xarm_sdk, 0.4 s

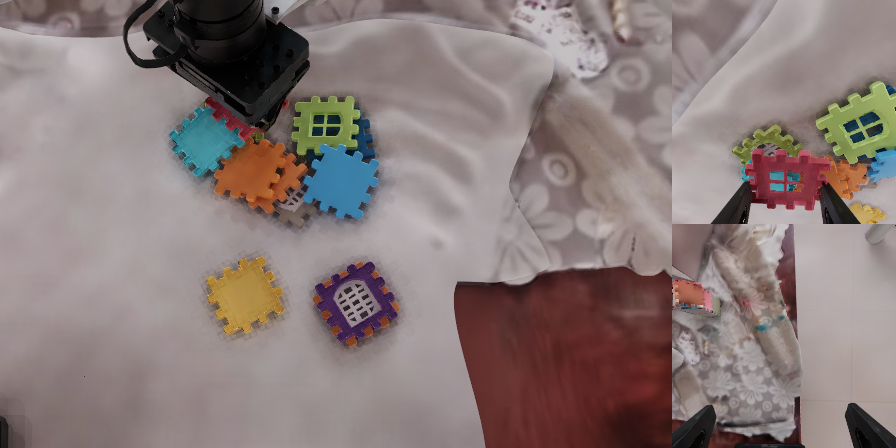R 270 -438 310, 45 2 -89, 1 -100 -2, 95. L 248 105 49, -4 7 -100, -71 -70 -2, 50. Camera -118 13 711, 36 4 -93, -11 -99 -9
right.set_servo_cartesian([270.3, -438.3, 309.6, -178.7, -27.0, 0.1])
right.set_gripper_position(850)
left.set_servo_cartesian([248.2, 105.2, 49.0, -178.6, 4.3, -45.4])
left.set_gripper_position(449)

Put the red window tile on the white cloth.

right.set_servo_cartesian([270.2, -438.2, 309.8, -178.7, -27.0, 0.1])
left.set_servo_cartesian([214.0, 135.5, 61.6, -178.6, 0.3, -54.8])
left.set_gripper_position(355)
